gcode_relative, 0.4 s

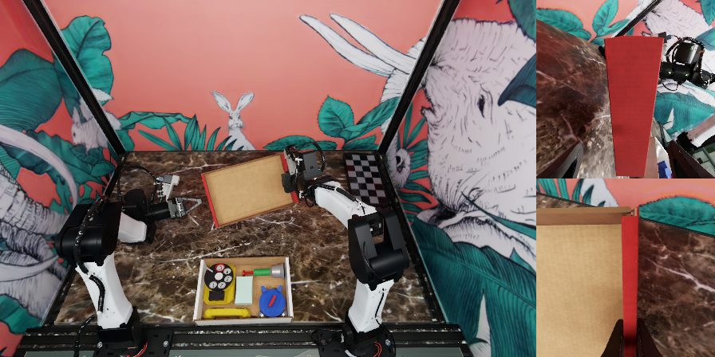R 486 -142 141, 71 24 -66, 33 -94 1, 9. L 392 164 125, 32 -95 -2, -58 -21 79, 79. Camera -126 -58 870, 64 -1 -77, -1 -100 0

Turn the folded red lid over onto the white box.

T1 G91 G1 X0.5 Y0.8 Z-0.4 A0.2 B0.0 C0.3 S0.0
T2 G91 G1 X0.0 Y0.0 Z0.0 A0.0 B0.0 C0.0 S80.0
